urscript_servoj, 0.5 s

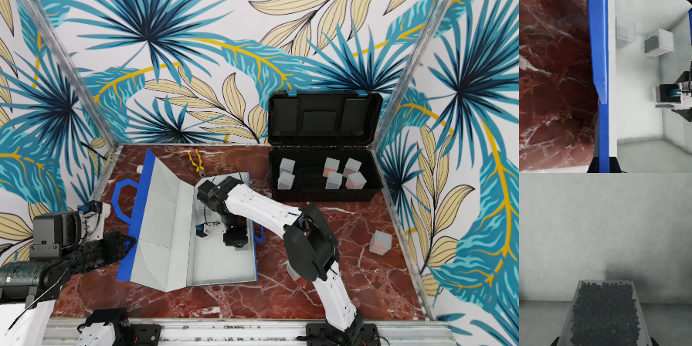R joints 51 121 104 -77 5 -44, 260 -11 89, 0 -11 -99, 100 9 -1, 50. L joints 3 39 59 -70 22 -18, 177 248 245, 60 -34 -73, 7 -88 47, 5. Camera -111 -66 884, 62 -1 -78, 0 -100 1
servoj([0.8836, 2.1102, 1.8218, -1.3493, 0.0870, -0.7708]) # right
rq_move(116) # right
servoj([0.0597, 0.6802, 1.0231, -1.2253, 0.3902, -0.3191]) # left
rq_move(242) # left

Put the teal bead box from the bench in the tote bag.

servoj([0.8654, 2.1177, 1.7373, -1.2507, 0.0820, -0.7810]) # right
rq_move(147) # right
rq_move(255) # left
